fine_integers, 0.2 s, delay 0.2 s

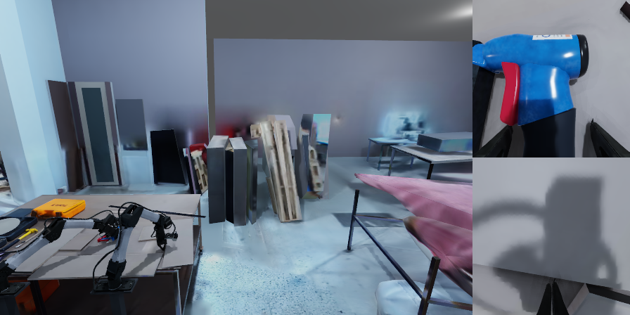R 328 -487 21, 2 -7 -100, -94 -35 0, 0. L 523 -82 12, 61 -21 -76, -33 -94 -1, 79. Camera -1054 -956 1041, 97 -4 -24, -4 -100 0
32831,-48662,2104,25448,-17640,860,0,52286,-8210,1214,28133,-4856,10309,7876

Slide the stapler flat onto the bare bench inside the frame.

32783,-49988,1499,25326,-17614,721,0,50558,-7252,7252,28180,-5351,10410,7862
